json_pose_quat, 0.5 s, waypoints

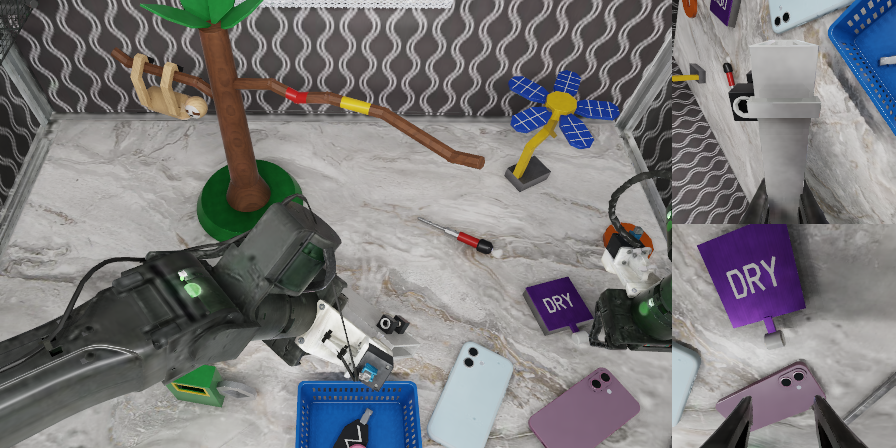R 256 -363 85, 8 6 -100, -1 -100 -6, 45. L 259 2 169, 39 -46 -80, -63 50 -59, 20. Camera 0 4 714, 57 0 -82, 0 -100 1
{"right": {"position": [0.256, -0.363, 0.085], "rotation": [0.029, -0.999, 0.007, -0.041], "gripper": 0.045}, "left": {"position": [0.259, 0.002, 0.169], "rotation": [0.085, -0.395, 0.862, -0.305], "gripper": 0.020}}

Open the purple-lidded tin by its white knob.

{"right": {"position": [0.274, -0.357, 0.077], "rotation": [0.011, -0.987, -0.136, -0.086]}, "left": {"position": [0.279, -0.033, 0.149], "rotation": [-0.156, -0.439, 0.792, -0.396], "gripper": 0.000}}
